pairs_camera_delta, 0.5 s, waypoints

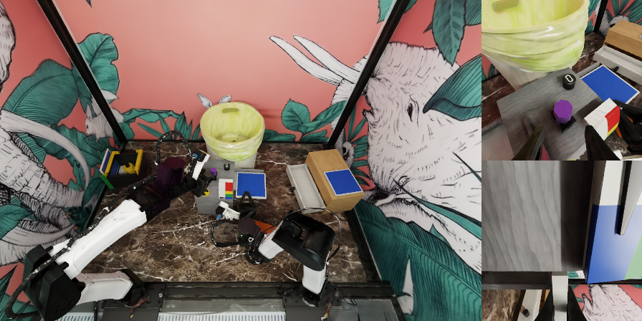R 24 138 869, 3 -77 64, 3 -64 -77, 9. L -120 49 782, 52 -23 82, 79 48 -37, 42. Camera 904, 3 -63 -77

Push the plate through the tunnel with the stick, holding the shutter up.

R: position x=-5 y=-1 z=+6 rotation rx=+0.2 ry=-0.3 rz=+0.1 grip=-9
